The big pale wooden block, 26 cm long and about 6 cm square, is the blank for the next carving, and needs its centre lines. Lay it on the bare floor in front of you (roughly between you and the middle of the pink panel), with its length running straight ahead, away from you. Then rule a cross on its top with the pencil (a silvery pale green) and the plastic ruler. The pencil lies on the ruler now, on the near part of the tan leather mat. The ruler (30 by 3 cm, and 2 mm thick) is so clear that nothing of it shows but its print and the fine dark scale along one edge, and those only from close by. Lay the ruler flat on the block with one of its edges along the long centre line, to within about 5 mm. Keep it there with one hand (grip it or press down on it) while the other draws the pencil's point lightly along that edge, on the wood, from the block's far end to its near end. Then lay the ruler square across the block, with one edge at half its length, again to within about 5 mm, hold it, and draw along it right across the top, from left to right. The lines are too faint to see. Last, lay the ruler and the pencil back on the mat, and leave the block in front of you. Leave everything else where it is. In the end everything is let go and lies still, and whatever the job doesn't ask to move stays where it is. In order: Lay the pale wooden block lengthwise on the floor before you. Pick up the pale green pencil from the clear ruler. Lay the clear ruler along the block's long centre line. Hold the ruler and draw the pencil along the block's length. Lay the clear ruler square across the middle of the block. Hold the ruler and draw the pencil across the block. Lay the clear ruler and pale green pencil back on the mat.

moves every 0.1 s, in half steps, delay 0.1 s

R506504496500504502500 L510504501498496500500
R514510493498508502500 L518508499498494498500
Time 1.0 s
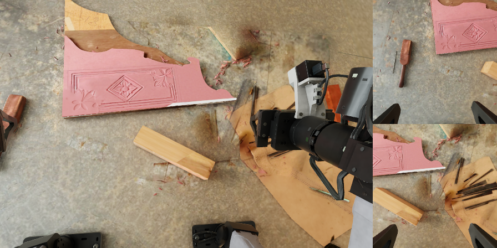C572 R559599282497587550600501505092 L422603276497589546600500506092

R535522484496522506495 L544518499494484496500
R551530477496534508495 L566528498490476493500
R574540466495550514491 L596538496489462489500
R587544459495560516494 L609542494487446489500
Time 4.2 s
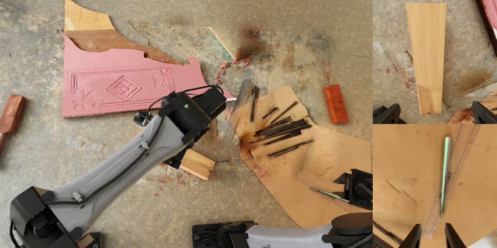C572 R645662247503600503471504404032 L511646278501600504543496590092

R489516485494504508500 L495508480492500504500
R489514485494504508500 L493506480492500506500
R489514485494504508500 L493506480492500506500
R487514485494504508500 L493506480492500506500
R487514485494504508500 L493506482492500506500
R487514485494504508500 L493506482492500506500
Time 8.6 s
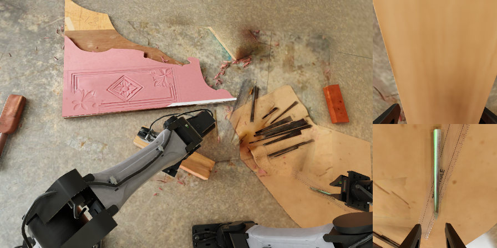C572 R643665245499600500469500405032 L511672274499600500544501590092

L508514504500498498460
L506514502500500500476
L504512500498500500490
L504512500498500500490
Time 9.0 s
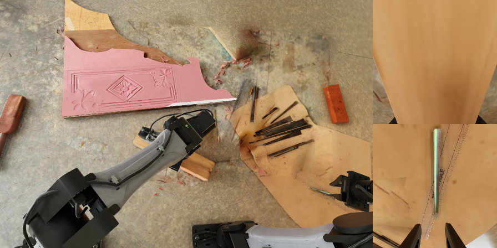C572 R643665245499600500469500405032 L512672274500600501544500590061

L504512500498500500491
L504512500
L504512500
L504512500
L504512500
L504512500
L504512500
L504512500
L504512500
L504508500
L504506500
L504494500
L504484500
L504468500
L504450500
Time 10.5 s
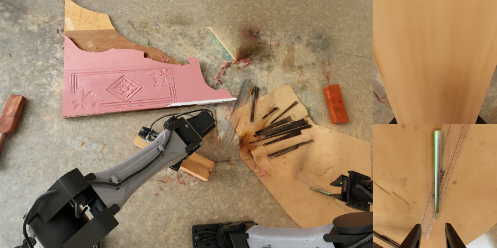C572 R643664245499600500469500405032 L512672274499600500544500590061

L500436502500504500490
L500428504502508498490
L490430503502522498490
L480432501502536496490
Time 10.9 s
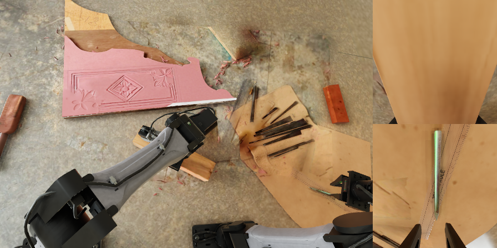C572 R643664245499600500469500405032 L512669273498600498545503589061

L466436502504554494490
L458438502504568492490
L446440501506578492490
L442448503506584492490
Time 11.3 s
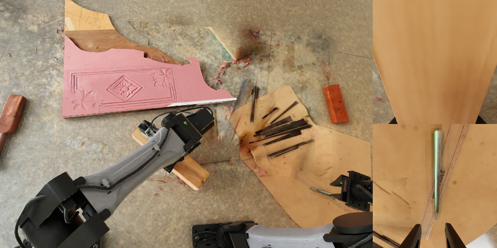C572 R643664245499600500469500405032 L507667272496600497565505576061

L444456505506590492490
L448458507507592490490
L455462511509588488490
L461466514509584486490
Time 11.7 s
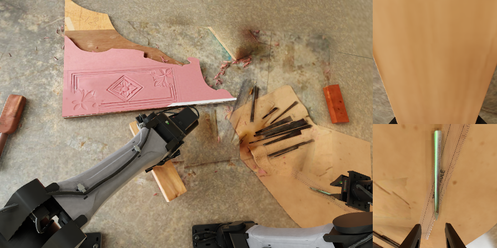C572 R643664245499600500469500405032 L497666270494600494589508544061

L471474516511572485490
L479482517511560487490
L491486519513542487490
L501488522515528487490
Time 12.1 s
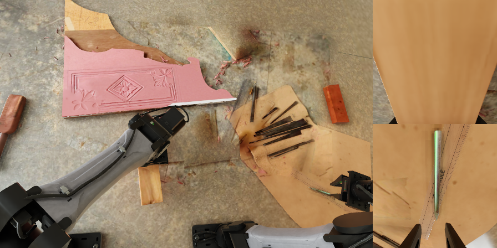C572 R643664245499600500469500405032 L491668268494600493599507514061

L507482524515516487490
L509478525515510487490
L507474522515506489490
L505472520513504491490
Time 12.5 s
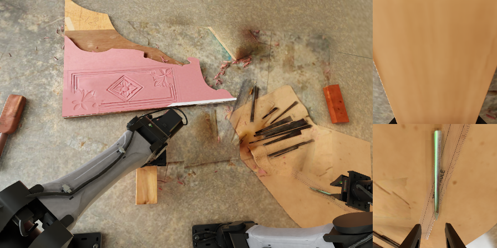C572 R643664245499600500469500405032 L491670269495600495600505505061

L503470518511502491490
L503470518511502491490
L503470518511502491490
L503470518511502491490
L503470518511502491490
L503470518511502491490
L503470518511502491490
L503470518511500491490
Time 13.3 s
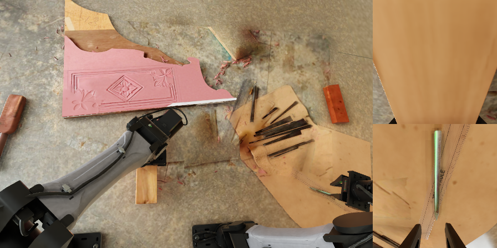C572 R643664245499600500469500405032 L491671269495600495600505505061

L503470518511500491490
L503470518511500491490
L503470518511500491490
L503470518511500491490
L505470516510502493490
L505478510508502494490
L506488506504502496490
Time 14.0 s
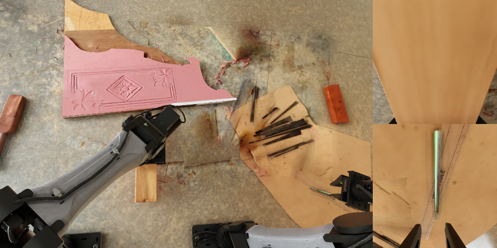C572 R643664245499600500469500405032 L491668271498600498600502505061

L504496504
L504496504
L504496504
L504496504
L504496504
L504496504
L504496504
L504496504
L504500504
L504504504
L502510504
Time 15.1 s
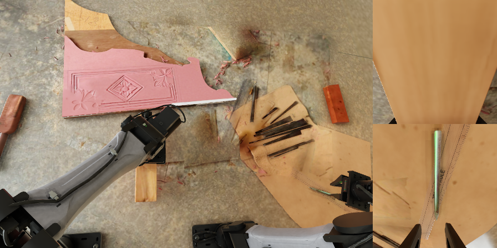C572 R643664245499600500469500405032 L491667271499600499600501504061

L502516502
L500518500
L498522498
L498524498
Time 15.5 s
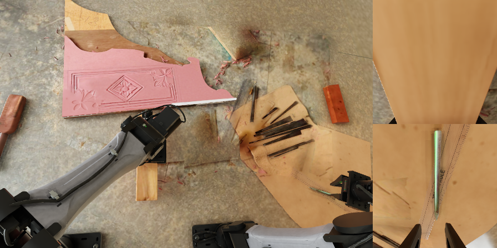C572 R643664245499600500469500405032 L492668272500600500600500504061

L498528498
L498530498
L496534498
L496536496
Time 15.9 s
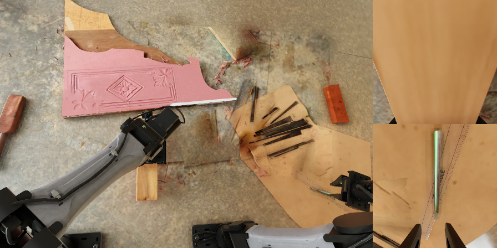C572 R643664245499600500469500405032 L492669272501600501600499504061

L496538496
L496540496
L498542498
L496546496496500506490
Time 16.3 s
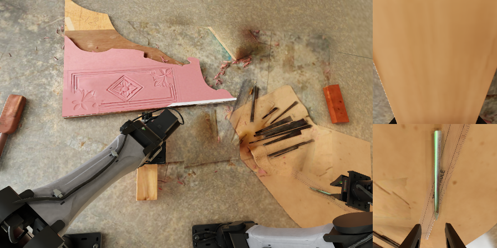C572 R643664245499600500469500405032 L492671272501600502600498504061

L496548496496500506490
L494552494494500506490
L494556494494500506490
L500500500500500500490
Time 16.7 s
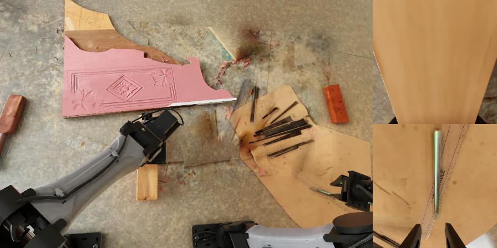C572 R643664245499600500469500405032 L492672272502600502600498504061

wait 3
R500504498
R500508498
R500514498
R500520496
R500524496
R500528496
R498534494
R498534494
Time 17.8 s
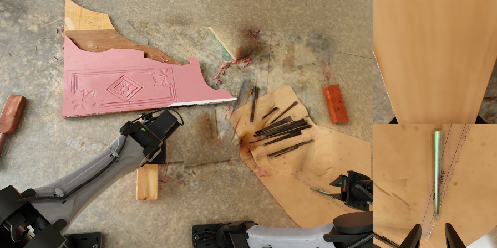C572 R643665245499600500469500405032 L492672272502600502600498504061

R500534492
R500534492
R500532492
R500534492500498498500
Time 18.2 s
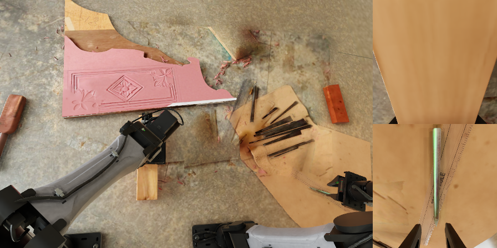C572 R643668244499600500468500405032 L492672272502600502600498504061

R500534492
R500532492
R502532492
R502532494
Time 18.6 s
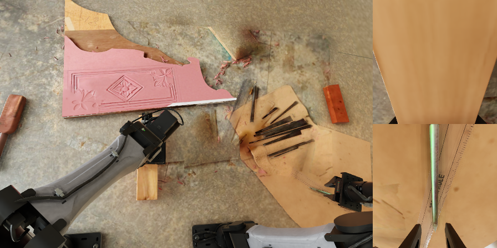C572 R643671244499600500468500405032 L492672272502600502600498504061

R500530494
R498532494
R498532494
R498534494
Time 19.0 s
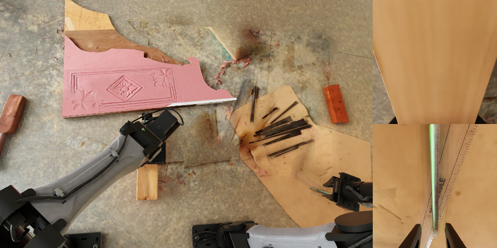C572 R643673244499600500468500405032 L492672272502600502600498504061

R498536494
R500536494
R500534494
R498534494
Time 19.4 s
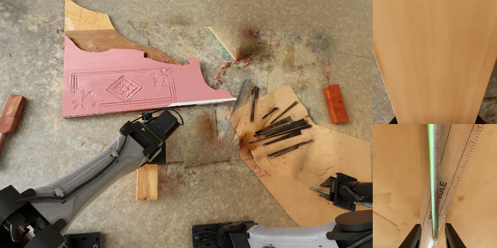C572 R643676244499600500468500405032 L492672272502600502600498504061

R498534494
R498534494
R500500500500500500500
R500500500
R502498500
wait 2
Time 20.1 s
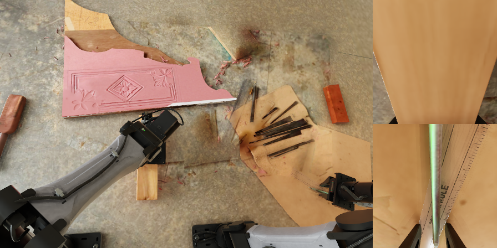C572 R644677244500600500468500405032 L492672272502600502600498504061

R500502500500500500469
R500502500500500500469
R500502500500500500488
R500502500500500500494
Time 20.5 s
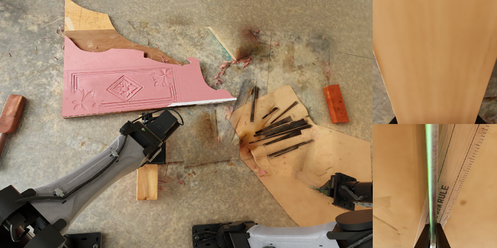C572 R644677244500600500468500405008 L492672272502600502600498504061

R500502500500500500494
R500502500500500500493
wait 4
L500502500500500500526
L500502500500500500526
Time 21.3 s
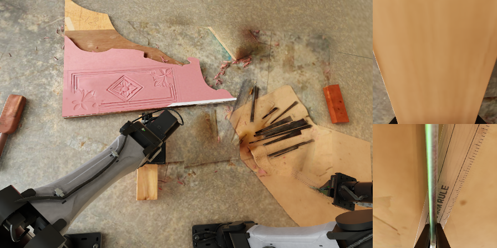C572 R644677244500600500468500405008 L492672272502600502600498504064

L498502498500500500518
L496502496
L494502494
L492502492
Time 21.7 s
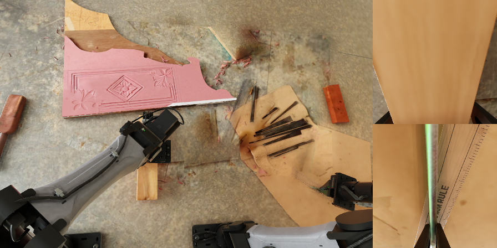C572 R644677244500600500468500405008 L493672273503600504600496504085

R500498500 L492496492
R500494500 L492492492
R500484500 L492478492
R500474500 L494464492
R500456500 L494440494
R498442500 L494420494
R492432504500496498493 L494404494
R484428507502492494493 L489404487
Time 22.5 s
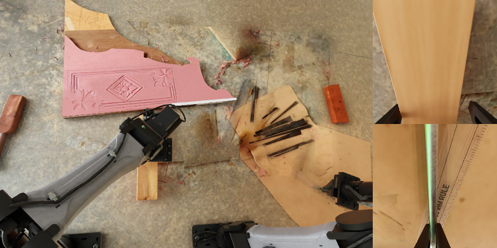C572 R645674245500600500468500405008 L494666274504600505600496504085

R469422520505480486493 L487412485494500502500
R458416536507468476493 L485420485492500500500
R434422558512448465494 L487430489492500494500
R427434576515434455494 L492436494493500488500
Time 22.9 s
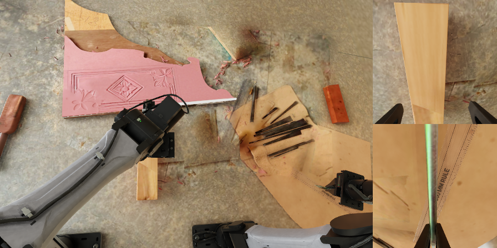C572 R640666247504600502475503403008 L495655275507600506600493504085

R431442588519424445494 L498442498493502482496
R440442595522420439493 L504444502493502478500
R448440601526418433494 L510444507496504474495
R450438605528416432493 L512444507496504472500
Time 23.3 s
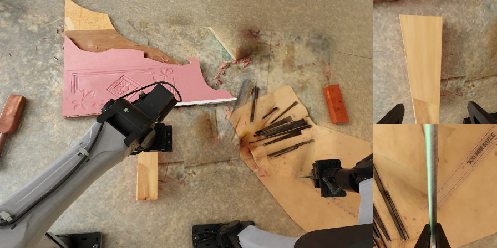C572 R623661258519597512512510401008 L495650278515599505599485505081

R448436607528416432494 L516442507498504470500
R446434609530416432493 L517440511500504468500
R444432609530416432494 L521438513500504466495
R440430609532418432494 L523438515502504466495
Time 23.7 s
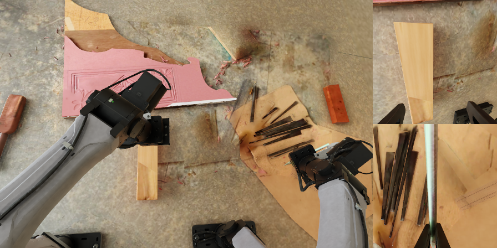C572 R610657271533589533554511417008 L495646280527596502596473506079

R432430600534418432493 L525436517502504464495
R424428594536416432493 L527436518504506464500
R413430579536416432494 L529434522506506462500
R404428570540414432493 L531434524506506462500
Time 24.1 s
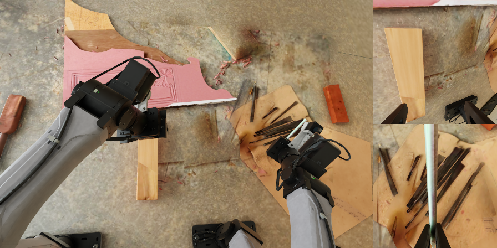C572 R597655282535576554584499446008 L497641283540592501592460507074

R390432562540414434494 L531434524506504460495
R383432555542412436493 L531434526506504460495
R377430555542410436493 L531436526506504460495
R373430551544410438493 L533434526508506462500
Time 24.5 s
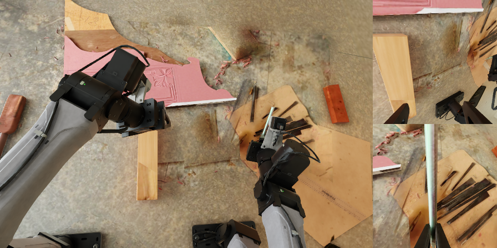C572 R579653287526563574596479484008 L499636287553585502585447507069

R369430546544410438494 L533434526508506462500
R365430542546410441493 L533436526506506462500
R365430540545410443494 L530440528504504462500
R366430536545412445493 L530442528504504460500
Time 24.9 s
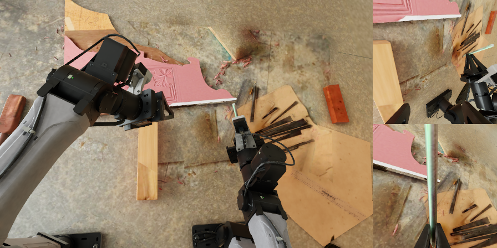C572 R560652292504552585587456522008 L501629290565576503576435506067

R378436531543420450494 L534452528504504462493
R390444524539430456494 L539458526502504466493
R419446519536446468494 L549476523500504470500
R439444516533458478494 L557492521497502476500
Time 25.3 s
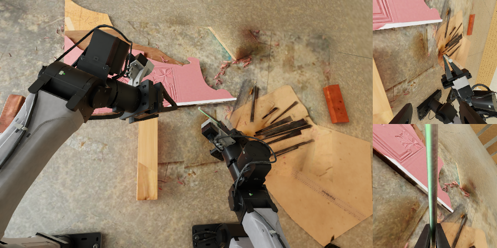C572 R544650295483547587563437546008 L504624294575566505566425503061

R459442516531472488493 L569512518497502482500
R469442516528478494493 L578530511497502486500
R473442514528484498493 L584542501495504490500
R477442515526486500493 L580550501494502494500
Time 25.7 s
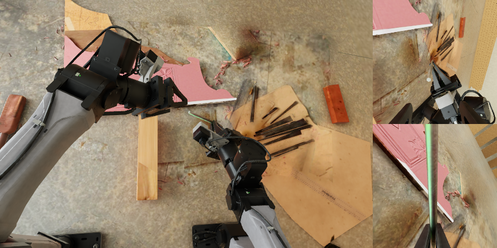C572 R540650295478546586553432550008 L512625297580560506560420502061

R479442515526486500493 L568544506496500496500
R479442513526488500493 L560542509
R479442513526488502494 L546536509
R479444513524488501494 L538532508
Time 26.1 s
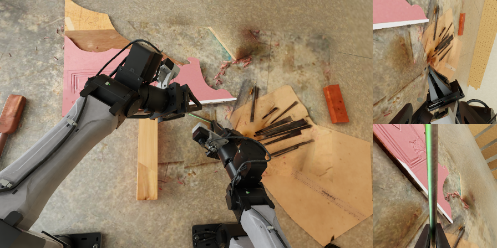C572 R540650295477546586552431550008 L522630297581558504558419502061

R479444513524488501493 L528526506
R479444513524488501494 L522524503
R479444513524488501493 L518522501
R479444513524488501493 L514520501
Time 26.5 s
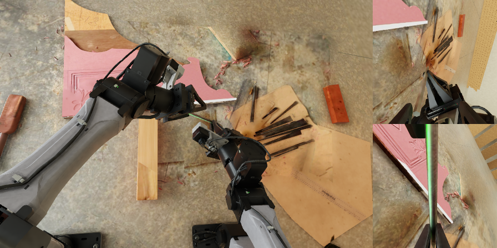C572 R540650296477545586552431550008 L524631298581558505558418502061

R481446513524490501494 L512522499
R487452511520492501494 L512522499
R493462510516496501493 L512522499
R496474506510498501494 L512522499
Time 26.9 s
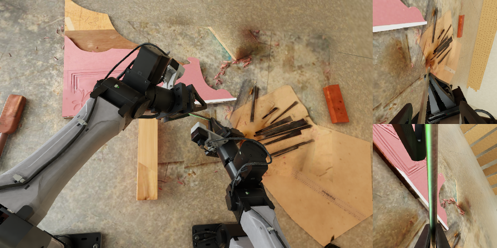C572 R538646296473540588551429548008 L525631298581558505558418502061

R498476506510498501493 L512522499
R500478506508500500493 L512522499
R500478506508500500493 L512520497
R500480506508500500493 L512520499
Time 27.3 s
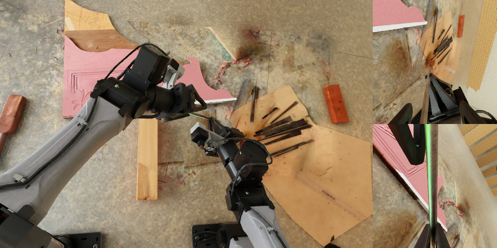C572 R538646297472539588551428548008 L525632298581558505558418503061

R500480506508500500493 L510518497
R500480504508500498493 L508514498
R500482504506500498493 L506514498
R500482504506500500494 L506514498
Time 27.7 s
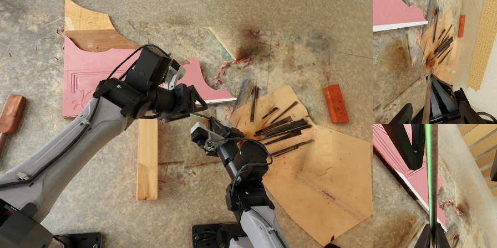C572 R537645297472539588550428547008 L525633298581558505558419503061

R500482504506500500493 L506514496
R500482504506500500493 L506514498
R500484504506500500493 L506514496
R500484504506500500493 L506512496
R502482504506500500494 L506512498
R502482504506500500493 L506512498
R500482504506500500494 L506512498
R502484504506500500494 L506512498
R502482504506500500493 L506512498
R502484504506500500494 L506510496
R502482504506500500494 L504508498
R502484504506502500494 L502504498
R502484504506502500494
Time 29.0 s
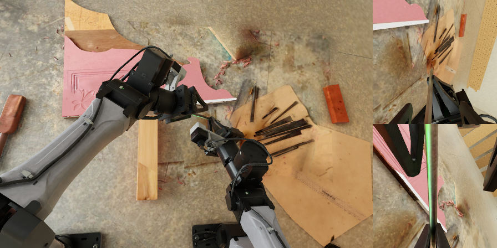C572 R537645297472538588550428548008 L526634298581558504558419504061

R502484504506502500494
R502482504506502498493
R502484504506502498493 L502504498
R504484504506502498493 L502504496500500500486
R506488504 L502506494500500500486
R506488504 L502504494500500500483
R506488504 L502502496500500498490
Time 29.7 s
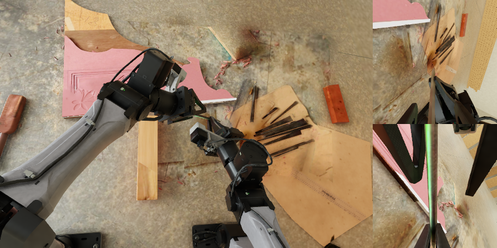C572 R537645297471538588550428547008 L526635297581559504559419504046

R506488504 L504496498502500498491
R506488506 L504496498
R506488504 L502494498
R506490504 L502494498
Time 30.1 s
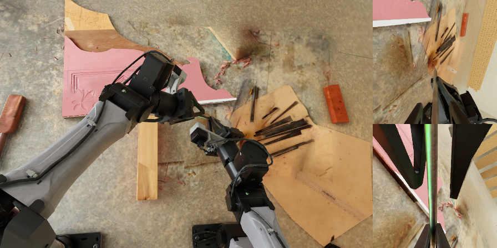C572 R537644297471537588550427547008 L527636296581559504558419504035

R506492504 L500492498
R506494504 L500492500
R506496504 L500492500
R506496502 L500492500
R506496502 L500492500
R506496502 L500492500
R506498502 L500492500
R506496502 L500492500
R506496502 L500492498
R506498502 L500492498
R506498502 L500492500
R506498502 L500492500
R506498502 L500492498
R506498502 L500492498
R506498502 L500492500
R506498502 L500492500
R506498502 L500492498
R504498502 L500492498
L500492498
L500492500
